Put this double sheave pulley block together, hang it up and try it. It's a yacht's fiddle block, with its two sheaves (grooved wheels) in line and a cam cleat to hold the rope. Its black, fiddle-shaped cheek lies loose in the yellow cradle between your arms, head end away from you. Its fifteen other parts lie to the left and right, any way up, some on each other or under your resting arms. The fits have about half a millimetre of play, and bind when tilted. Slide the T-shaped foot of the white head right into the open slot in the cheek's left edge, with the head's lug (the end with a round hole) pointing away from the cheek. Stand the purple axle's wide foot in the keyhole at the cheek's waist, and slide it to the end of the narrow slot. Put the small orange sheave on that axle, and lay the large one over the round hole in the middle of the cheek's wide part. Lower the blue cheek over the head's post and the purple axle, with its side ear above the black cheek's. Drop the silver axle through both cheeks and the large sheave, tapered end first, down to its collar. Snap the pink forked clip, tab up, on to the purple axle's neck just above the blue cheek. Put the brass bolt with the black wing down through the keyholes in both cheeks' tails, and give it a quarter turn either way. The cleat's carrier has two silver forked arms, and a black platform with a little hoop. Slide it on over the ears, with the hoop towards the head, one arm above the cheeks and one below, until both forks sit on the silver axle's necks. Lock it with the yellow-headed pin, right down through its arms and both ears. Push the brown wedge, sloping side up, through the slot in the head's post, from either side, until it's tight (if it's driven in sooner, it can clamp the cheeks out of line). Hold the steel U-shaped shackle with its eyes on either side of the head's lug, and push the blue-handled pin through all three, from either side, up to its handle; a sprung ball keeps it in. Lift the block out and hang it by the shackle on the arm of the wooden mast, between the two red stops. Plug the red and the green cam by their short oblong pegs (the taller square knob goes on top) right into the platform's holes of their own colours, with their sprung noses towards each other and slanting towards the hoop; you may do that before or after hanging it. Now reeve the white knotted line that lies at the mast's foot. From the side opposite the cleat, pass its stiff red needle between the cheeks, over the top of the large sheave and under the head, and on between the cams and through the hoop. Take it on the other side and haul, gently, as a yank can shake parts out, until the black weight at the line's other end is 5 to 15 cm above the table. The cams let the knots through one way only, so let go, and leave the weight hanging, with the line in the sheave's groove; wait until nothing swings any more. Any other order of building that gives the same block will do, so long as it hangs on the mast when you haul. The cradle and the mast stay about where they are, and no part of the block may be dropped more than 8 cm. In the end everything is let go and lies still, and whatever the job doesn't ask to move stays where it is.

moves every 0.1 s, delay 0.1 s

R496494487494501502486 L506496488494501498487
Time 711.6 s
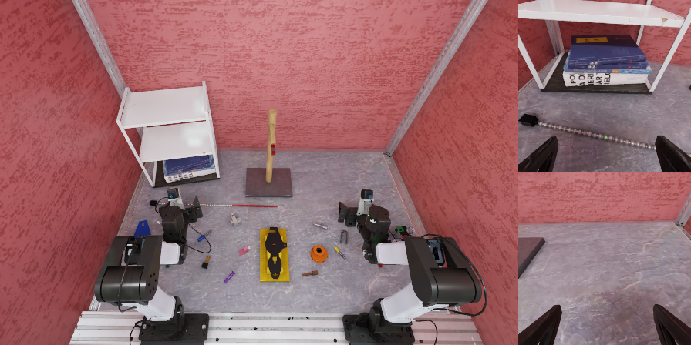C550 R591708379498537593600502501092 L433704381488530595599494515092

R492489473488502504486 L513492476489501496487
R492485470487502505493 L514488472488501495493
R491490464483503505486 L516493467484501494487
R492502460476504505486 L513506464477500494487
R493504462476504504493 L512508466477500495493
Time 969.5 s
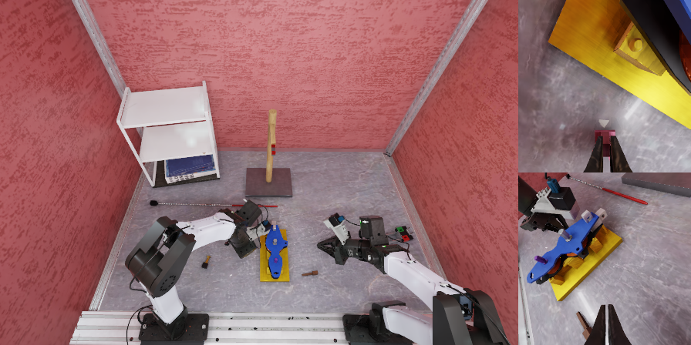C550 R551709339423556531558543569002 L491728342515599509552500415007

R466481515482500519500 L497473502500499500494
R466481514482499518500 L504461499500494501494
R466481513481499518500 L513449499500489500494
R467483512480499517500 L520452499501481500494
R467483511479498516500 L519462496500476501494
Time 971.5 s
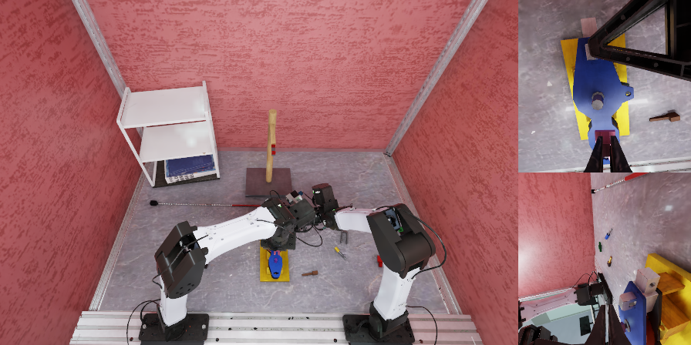C550 R518705356405530493530595500002 L518703335504599517599498490007

R497497496502497503500 L498506505504493502494
R497498496501498503500 L498506505504495502494
R499500497 L498507505503497502494
R500502498 L496508505503497502494
R501504497 L496509505503497502494
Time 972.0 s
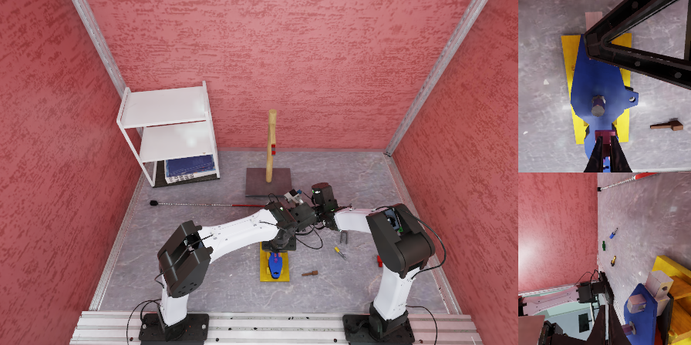C550 R517703356404527492526596504002 L518707335503598517600498495007

R501505498 L497508505503498502494
R501503498 L497508506503498502494
R501502499 L498505506503498502494
L497502505503498502494
L497500505503498502494
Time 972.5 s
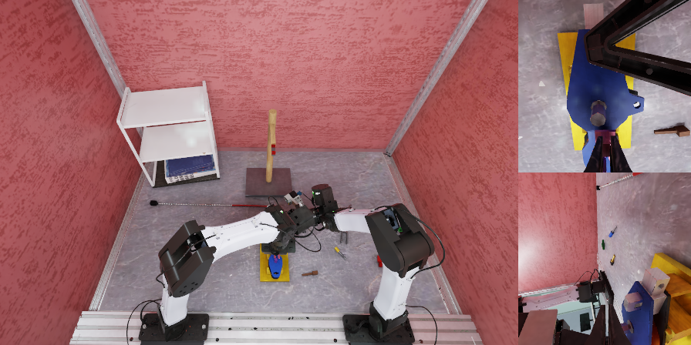C550 R517705355404527491527596502002 L518710335503598517600498495007

L496499505503498502494
L495499505503498502494
L495499504503498503494
L496499504502498502494
L497499503
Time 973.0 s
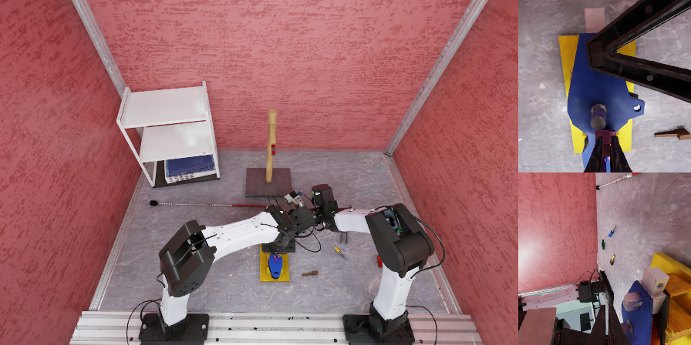C550 R517705355404527491527596502002 L518710336502598519600499496007

L499499502
hold
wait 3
R499504500
R499508500501499501500
R499509500
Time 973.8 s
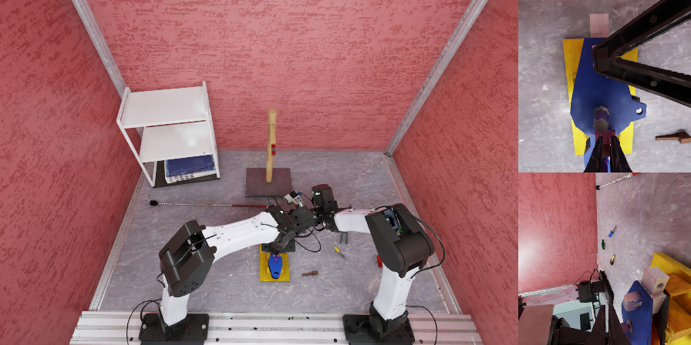C550 R517705355404527491527596502002 L518710336501598520600500497007

R499510500
R499508499
R499506500
R499506500500499500500
R500507499499500499500
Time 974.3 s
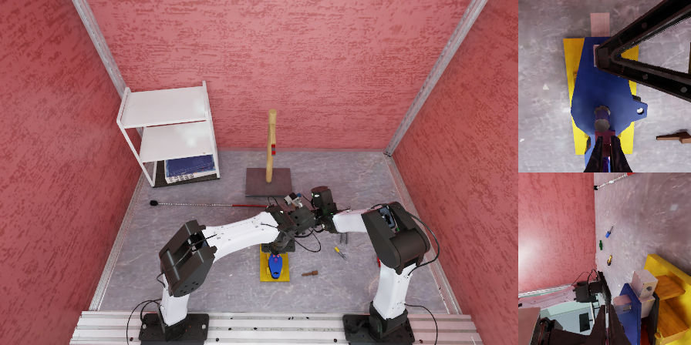C550 R517708355404527492526596503002 L518710336501598520600500497007

R500507499
R500507499498500498500
R501509499498500498500
R501511499497501497500
R501511498497501497500
R501510498497501497500
R501510499497501497500
R501511498497501497500
R501511499497501497500
R501511499497501497500
R501510498497501497500
R501510498497501497500
R501510499497501497500
R501509498497501497500
R501508498497500498500
R501508499498501498500
R501508499498501498500
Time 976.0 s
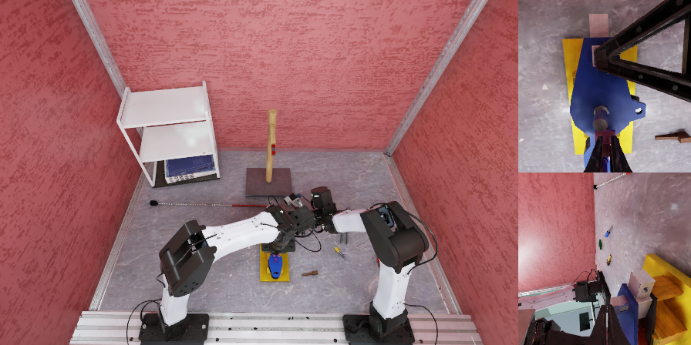C550 R517708355404526491526597503001 L518710336501598520600500497007

R501508499498501497500
R501508499498501497500
R501508499498501497500
R501508499497501497500
R501508499497501497500
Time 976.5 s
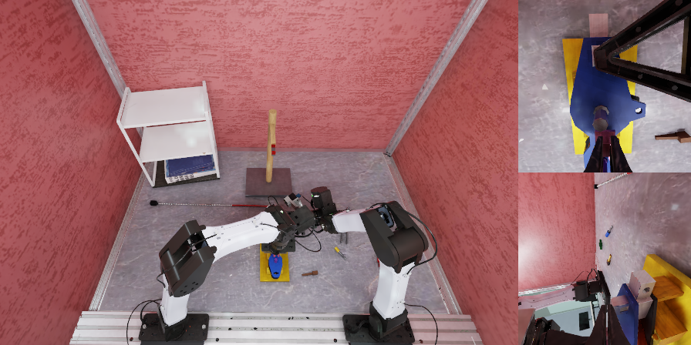C550 R517708355404526491526597504001 L518710336501598520600499497007

R501508499497501497500
R501508499497501497500
R501508499497501497500 L499501499
R501508499497501497500 L499502497501499500494
R501508499497502497500 L498502496
R501508499497502497500 L497503495502498500494
R501508499497502497500 L497504496
R501508499497502497500 L497502497
R501508499497502497500 L497500500503499500494
R501508499497502497500 L497499500503499500494
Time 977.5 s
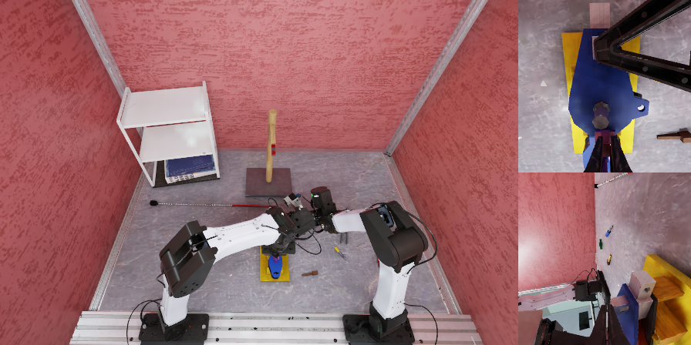C550 R517708355404526491526597504001 L518711335501598519600500498007

R501508499497502497500 L497499500
R501508499497502497500 L496499500
R501508499497502497500 L497498501
R501508499497502497500 L497497501
R501508499497502497500 L498497501
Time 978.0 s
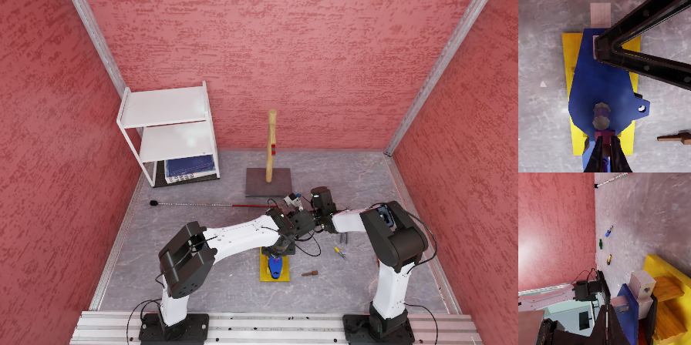C550 R517708355404526491526597504001 L517712335500598521600500499007

R501508499497502497500 L498497500
R501508499497501497500 L499498500
R501508499497502497500 L500498500
R501508499497502497500 L501498500
R501508499497502497500
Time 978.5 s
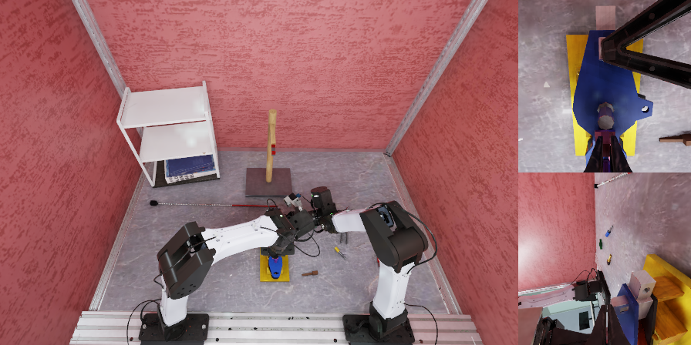C550 R517708355404526491526597504001 L517711335500598522600500499007

R501508499497502497500
R501508499497502497500 L500499501
R501508499497502497500 L499500501
R501508499497502497500 L500500499
R501508499497502497500 L501501496
R501508499497502497500 L501502495
R501508499497502497500 L500503494498501500494
R501508499497501497500 L500503494
R501508499497501497505 L500503495
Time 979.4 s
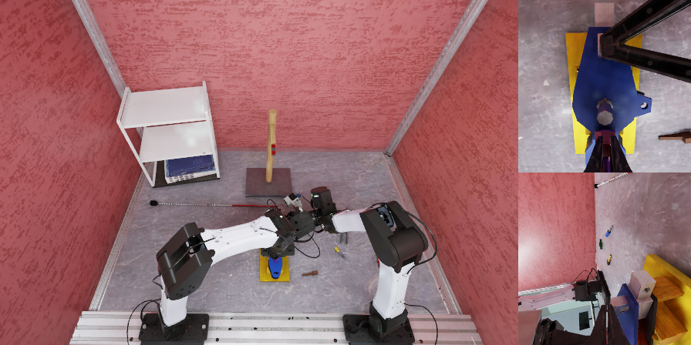C550 R517708355404526491526597504001 L517711334500598522600500499007

R501508499497502497500 L500503494
R501508499497502497500 L500503493497501500494
R501508499497502497500 L501503493497501500494
R501508499497502497500 L501503493497500500494
R501508499497502497500 L500502493497500500494
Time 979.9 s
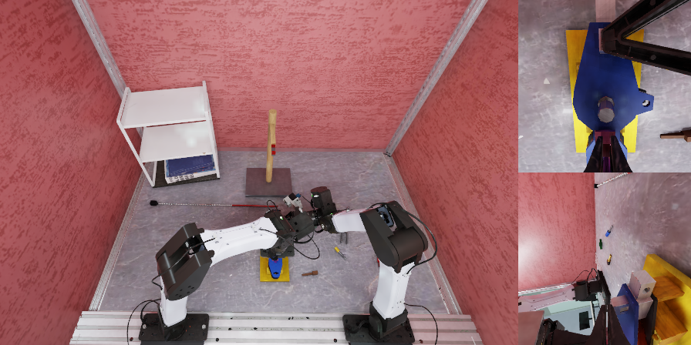C550 R517708355404526490526597503001 L517711334500598522600500498007

R501508499497502497500 L500502493497500500494
R501508499497502497500 L500502494497500500494
R501508499497502497500 L499502494497501500494
R501508499497502497500 L499501494
R501508499497502497500 L499501494
R501508499497502497500 L499501495
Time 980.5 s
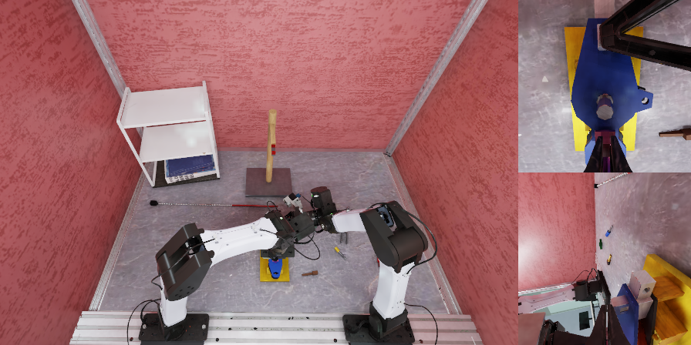C550 R517708355404526490526597503001 L517711333501598521600500498007

R501508499497502497500 L499501496
R501508499497502497500 L500501497
R501508499497502497500 L500501497
R501508499497502497500 L500501497
R501508499497502497500 L500501497
R501508499497502497500 L499501498
R501508499497502497500 L499501498
R501508499497502497500
R501508499497502497500
R501508499497502497500
R501508499497502497500
R501508499497502497500
R501508499497502497500
R501508499497502497500
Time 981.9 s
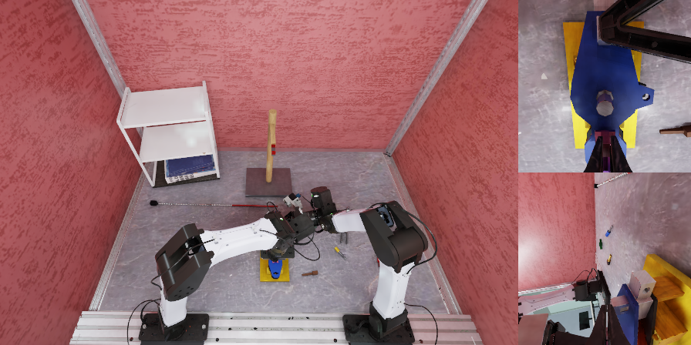C550 R517708355404526490526597503001 L517711331501598519600500498007

R501508499497502497500
R501508499497502497500 L500500503
R501508499497502497500 L500500503
R501508499497502497500 L500500501
R501508499497502497500 L499501499500500501494
R501508499497502497500 L499501497
R501508499497502497500 L499502496
R501508499497502497500 L499502494499500501494
R501508499497502497500 L498502492
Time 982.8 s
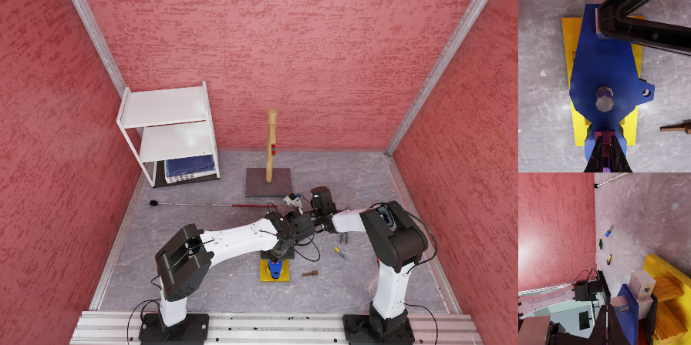C550 R517708355404526490526597503001 L517711331501598519600500497007

R501508499497502497500 L498503491497500501494
R501508499497502497500 L498503489497500502494
R501508499497502497500 L497504488496501502494
R501508499497502497500 L497504486495501502494
R501508499497502497500 L497504486495501502494
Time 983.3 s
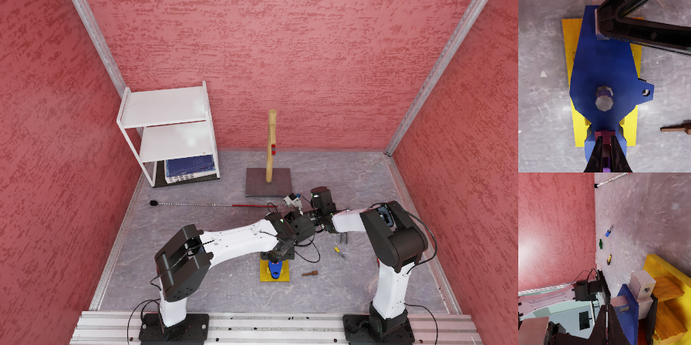C550 R517708355404526490526597503001 L517711331501598520600500497007

R501508499497502497500 L497504486495501502494
R501508499497502497500 L497504486495501502494
R501508499497502497500 L497504486495501502494
R501508499497502497500 L497504486495501502494
R501508499497502497500 L497504487495501502494
R502508499497502497500 L497504487495501502494
R502508499497502497500 L497504487495501502494
R502508499497502497500 L497504487495501501494
R502508499497502497500 L497504487494501501494
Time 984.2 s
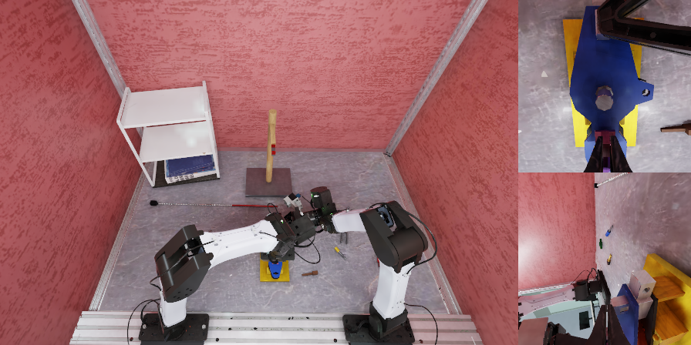C550 R517708355404526490526597503001 L517711331500598521600500497007

R502508500497502497500 L497504488494501502494
R502508499497502497500 L497504488494501502494
R502508500497502497500 L497504487494501502494
R502508500497502497500 L497504488494501502494
R502508500497502497500 L497504488494501502494
R502508500497502497500 L497504488494501502494
R502508500497502497500 L497504488494501502494
R502508500497502497500 L498503491496501501494
R502508499497502497500 L499502494497501501494
R502508500497502497500 L499501498498500500494
R502508500497502497500 L499500502500499500494
R502508500497502497500
R502508499497502497500
R502508500497502497500
R502508500497502497500
R501508499497502497500 L499500501500499500514
R502508499497502497500 L499500501500499500508
R502508500497502497500 L499500501500500500505
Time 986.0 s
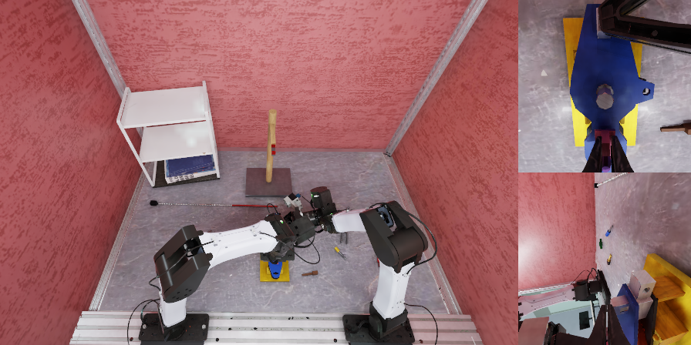C550 R517708355404526490526597503001 L516712329500598518600500497013

R502508499497502497500 L503496515506498498500
R502508500497502497500 L502496517507498498500
R502508500497502497500 L503496516507499498500
R502508499497502497500 L503496515507499498500
R501496500498501498500 L504491512506499498500
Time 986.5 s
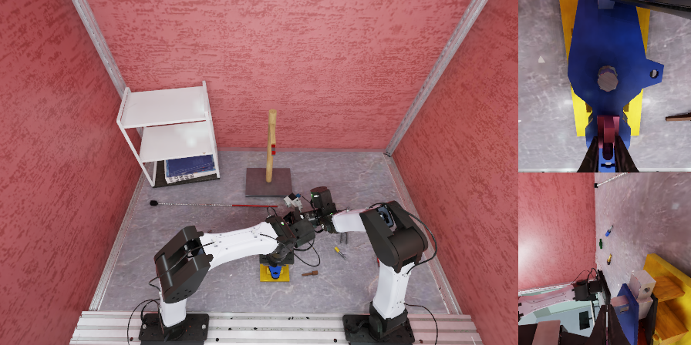C550 R517708355404526490526597503001 L516712327500599515600501497015

R500485500500500499500 L505486507505500498500
R514481503503505497500 L505479501503501498500
R529478506507510494500 L505471499503501498500
R541481507511514491500 L506468498504505498500
R548483511514515490500 L507469497505509499500
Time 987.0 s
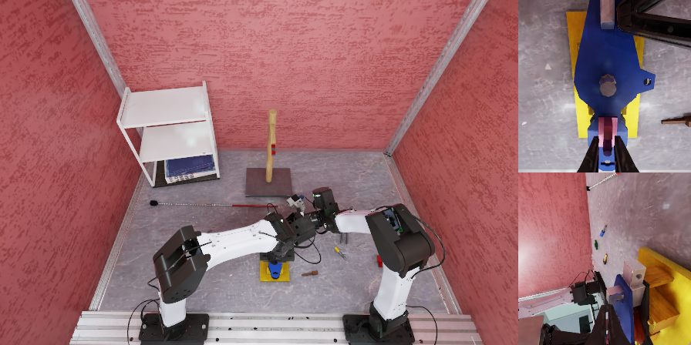C550 R521709354406533495533594498002 L516708329500598519600501497015

R535479512516510493500 L506477496504510500500
R533479512517508493500 L507486498505515501500
R536480512518508491500 L509491500506519501500
R532479510517506492500 L509493501506518501500
R536478512517506491500 L512494502507520500500
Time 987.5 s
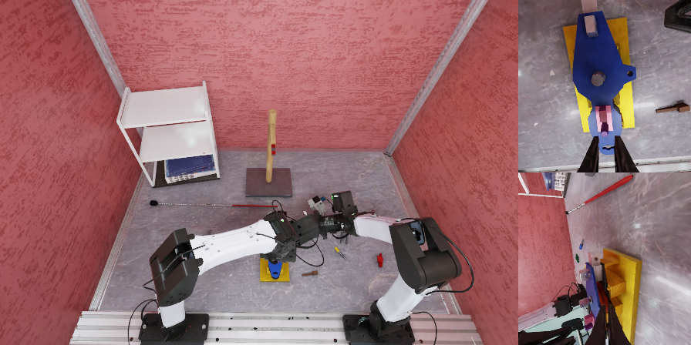C550 R539711355415551514551586497002 L517703328501597524598503482015

R537479512517506489500 L512496502508521500500
R533480511515505491500 L512497502507519500500
R536480511515505489518 L513497502508520500516
R538481511514504487518 L515496503509521500516
R536481512514504488509 L513497503509520500509
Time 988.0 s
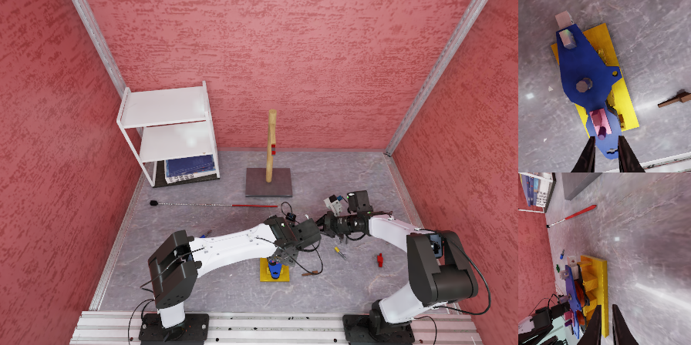C550 R553713355428565523566575496019 L519703328504595529592508461030

R538479514513503487519 L514496503509520500500
R540477517513502486519 L515495504509520501500
R538475519514501486510 L516495504509519500500
R540474520513500485519 L516495503509520501500
R541476518512499484519 L515496503510520501500
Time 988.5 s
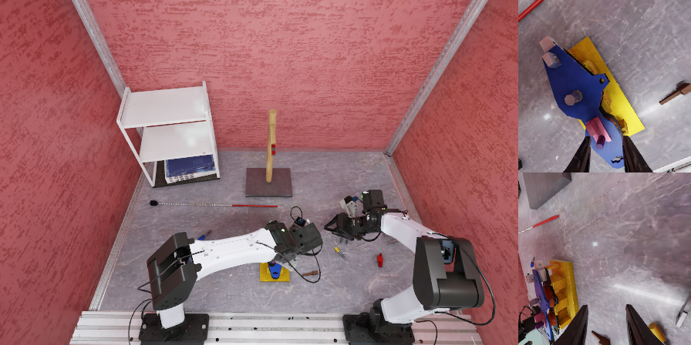C550 R569715355444579526580559492046 L521704329508593536581515443030

R541476519511499485510 L515495503509519501500
R543478519509498485500 L516495503510520501500
R544481518507497484500 L517494503510520501500
R543483518506497485500 L517494503510519501500
R544484516504496485500 L517494503510519501500
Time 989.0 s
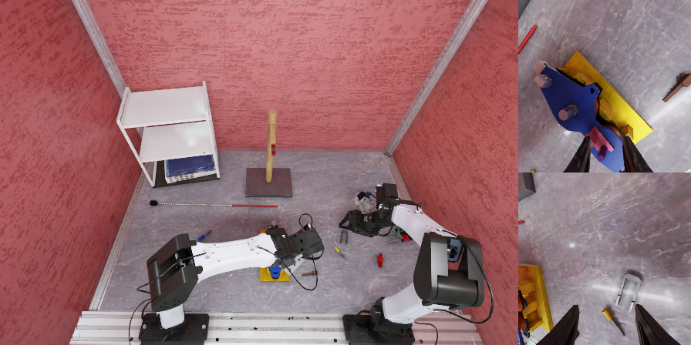C550 R586715357462590523591541492055 L524705329511590541565525428030

R545484516503494485500 L518494503511519501500
R544484517503494486500 L517494503511519501500
R545485516502493486500 L518493503511519501500
R546485515500492486500 L519492503511519501500
R544485515500492487500 L519491503511518501500
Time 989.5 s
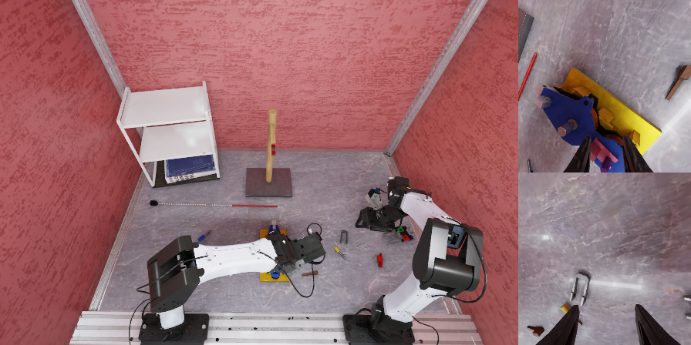C550 R603716358478597512597522496055 L526706330514587547547536419030

R546485515499491488500 L519492503511519501500
R547486513497490489500 L519493503512519502500
R543486513498491490500 L518493503511517502500
R544486512496490490500 L519492503512518502500
R544486510495489491500 L520492503513519502500
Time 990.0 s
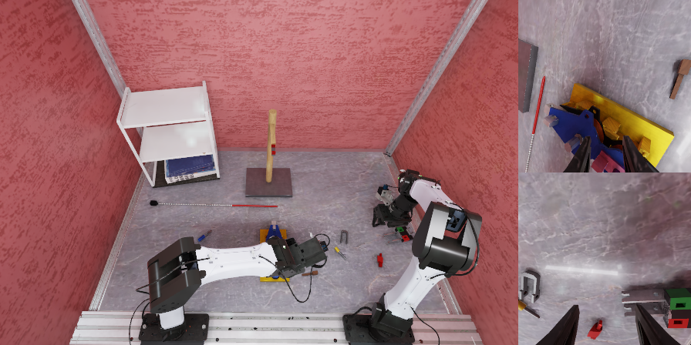C550 R619718360492600497600509505055 L529706331519583553527547416030

R541485511496490492500 L518494502511517502500
R543487509495489493500 L520493502512517503500
R542487507493489494500 L522491503513517503500
R539486508494490495500 L520493502512516502500
R526486505498493497500 L520496502513517505500
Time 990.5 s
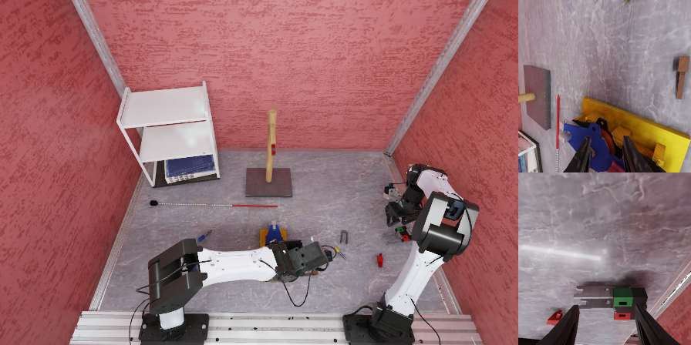C550 R633719362500599483599502517055 L532706332523578558508558419030

R513484502501496498500 L521498503514519506500
R505483504504499499500 L523497503516521508500
R504483508507500500500 L524500503517522509500
R504484510508501500500 L524502503518521511500
R504484511508501500500 L525503503518521511500
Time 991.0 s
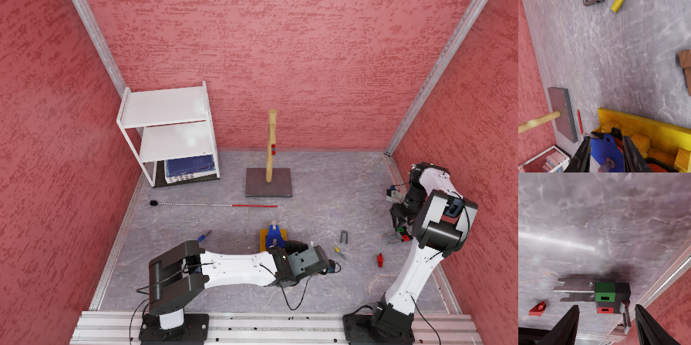C550 R637719360503597476597502522055 L536705333528570565481571432030

R503484511508502500500 L525503503519520512500
R503486509507502500500 L524502503519520512500
R501489505505501500500 L524501502518518512500
R500492504504501500500 L523501502517516511500
R499495503 L521501501514513509500
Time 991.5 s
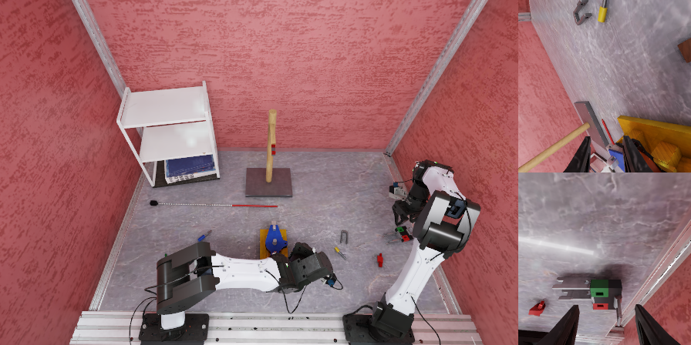C550 R638715362504598481598500521055 L540707334532562572454577455030

R499498502 L520501501514513508500
L519502501514512509500
L518503501513512508500
L516503500509509505500
L513501499506506502500
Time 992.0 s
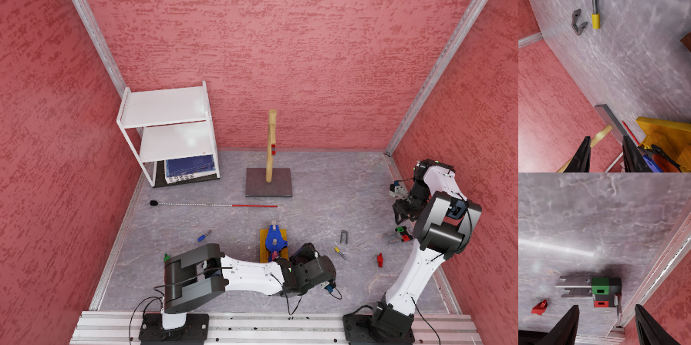C550 R638715363504598482598500521055 L544707335534555576439575473030

L512500498503504499500
L511502497502503498500
L511502497501502497500
L511503497501502497500
L509503498
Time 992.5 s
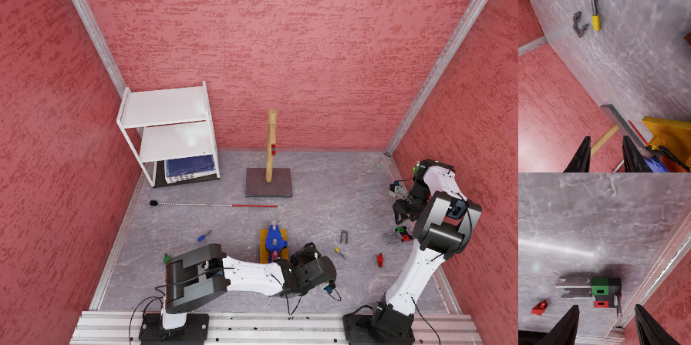C550 R638715363504598483598500521055 L545707335535553577438575476030

L506501499
L504499500
L502499500
hold
hold
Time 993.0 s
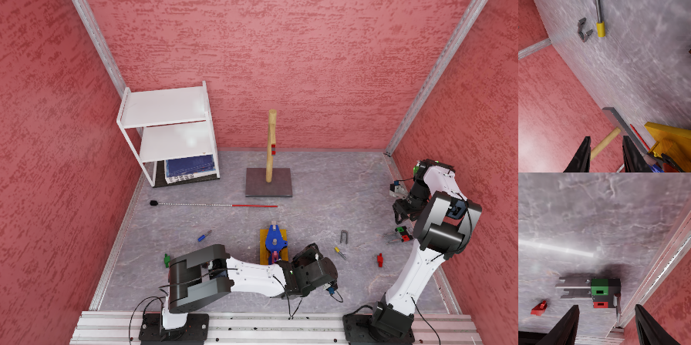C550 R638715363504598483598500521055 L547707335537552577440576477030

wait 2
R500509498
R500516496
R500517496
R500516496
R502514498
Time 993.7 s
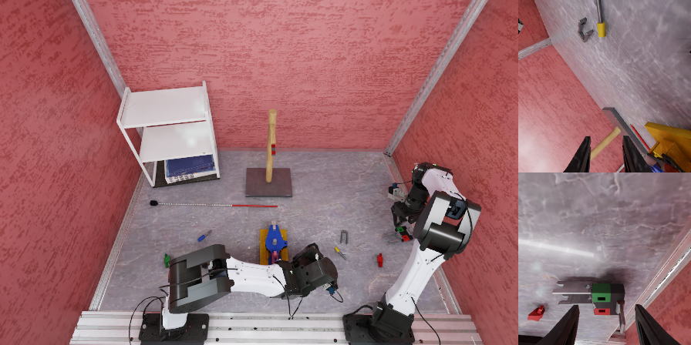C550 R638718362504598483598500521055 L547707335537552577440576477030

R501513497
R501512497
R502511497
R502512496
R501513495
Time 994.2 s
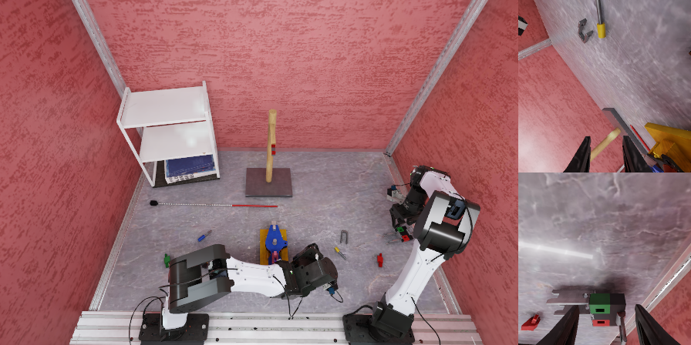C550 R638722362504599484598499521055 L547707335537552577440576477030

R501513495
R501513496
R501511496
R501509496
R500508495
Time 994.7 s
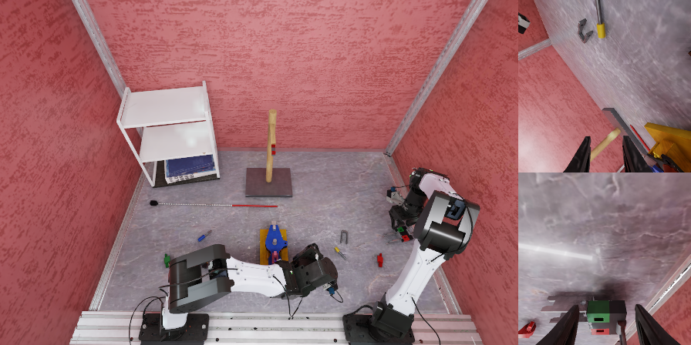C550 R638724362505599485598499521055 L547707335537552577440576477030

R500508495
R500508495
R500507495
R500506496
R499505497
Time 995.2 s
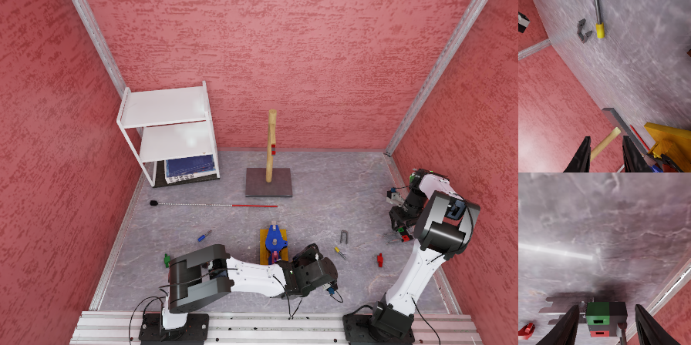C550 R639724361504599484598499520055 L547707335537553577439576477030

R499504499
R499504499
R499504499
R500503500
hold
hold
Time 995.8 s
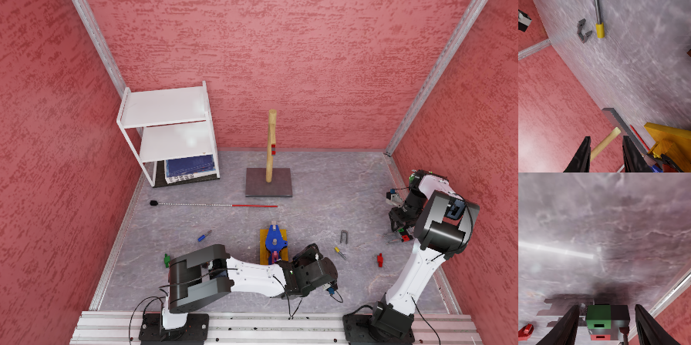C550 R638726361504598483598500521055 L547707335537553577439576477030

hold
hold
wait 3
R500499501500500500473
R500499501500500500473
R500499501500500500486
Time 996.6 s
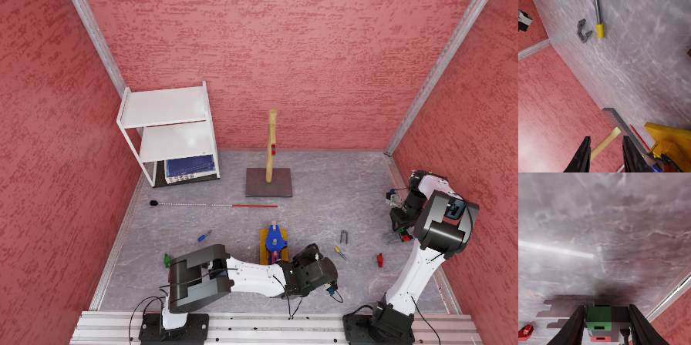C550 R638726361504598483598500521042 L547707335537553577439576477030

R500498501500500500490
R500498501500500500490
R500499500500500500490
hold
hold
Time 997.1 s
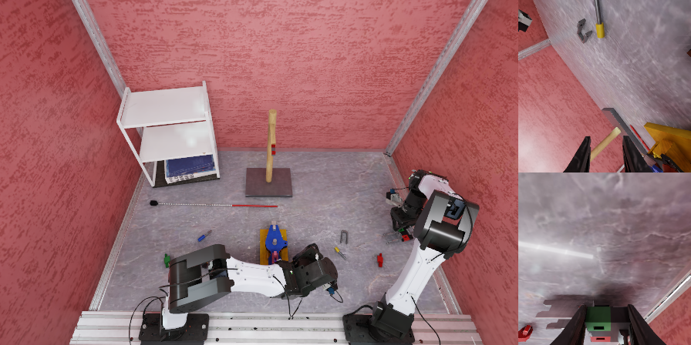C550 R639726361504598483598500521040 L547707335537553577439576477030

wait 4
R498485500
R496471500
R483466499501502503490
R471466497502505506490
R465470495502506507490
R457477495502508509490
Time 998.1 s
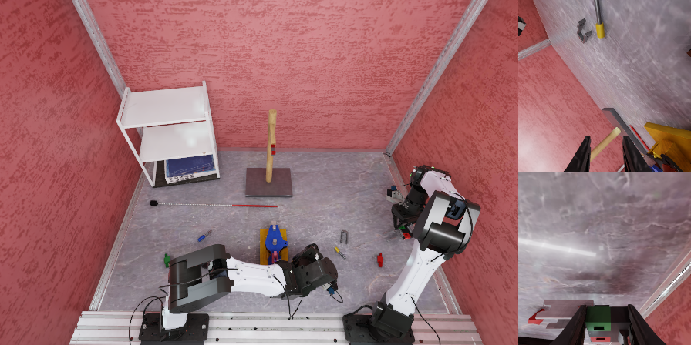C550 R634718361500598482598504520040 L547707335537553577439576477030

R453485494502510511490
R448492492501511513490
R460494493501509510490
R459493495501509510490
R457492496500510510490
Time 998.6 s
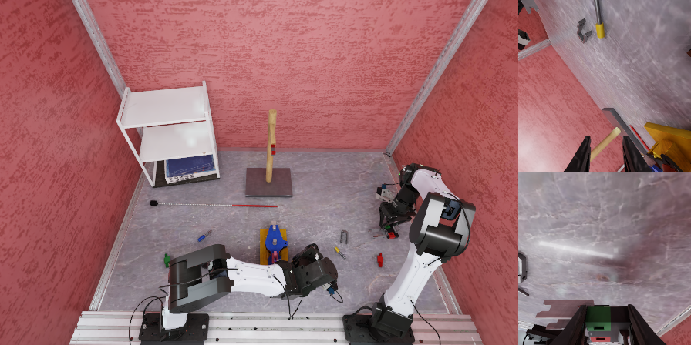C550 R619717359487598482598515512040 L547707335537553577439576477030

R450492495500511512490
R460492496500509510490
R459492495499509510490
R457492495498510511490
R450493493497510512490
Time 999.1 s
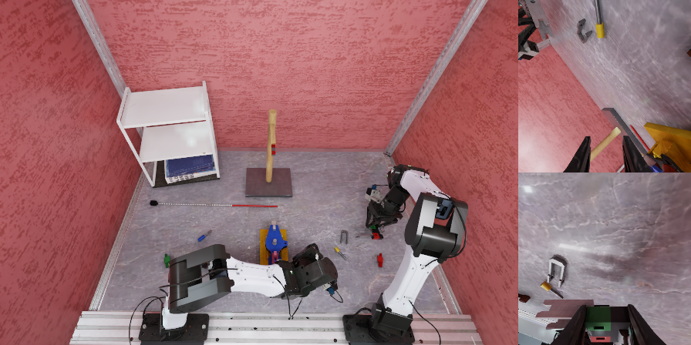C550 R606717359477595481597525505040 L547707335537553577439576477030

R459492494498508510490
R459491495497509510490
R457491495497510511490
R450491493495510512490
R459492494496508510490
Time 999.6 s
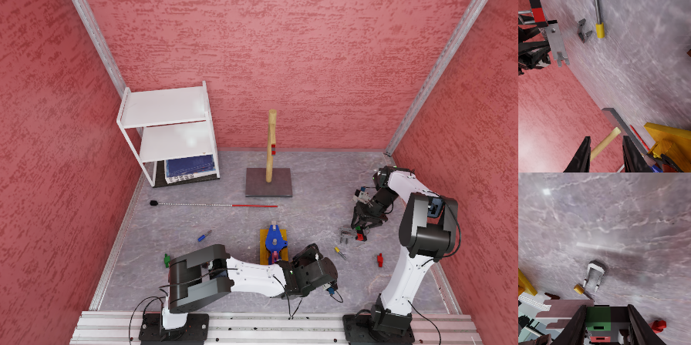C550 R591717357465591478594535497040 L547707335537553577439576477030

R459491496495508510490
R458492495494508511490
R451493493492509512490
R459495493492507510490
R458496492490507510490
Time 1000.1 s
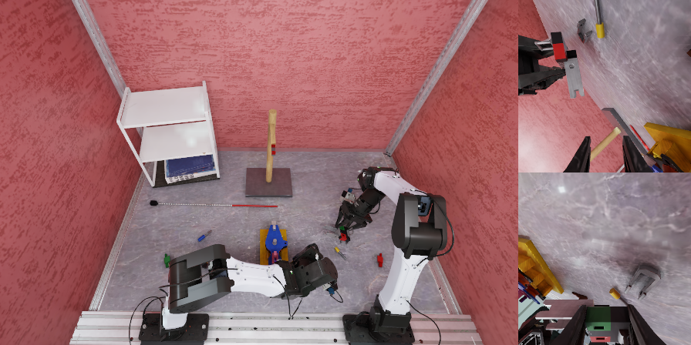C550 R576716357455586475589544490040 L547707335537553577439576477030

R457498492488508510490
R454499492487508510490
R460498493488506509490
R465497496490506508490
R470495498491507507490
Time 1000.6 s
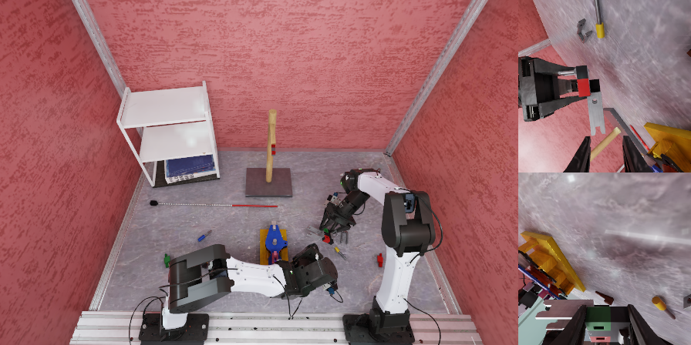C550 R562716354448579467585549482040 L547707335537553577439576477030

R472495498491506507490
R474495498492505506490
R477495498492505506490
R481495498493504505490
R483495498493504505490
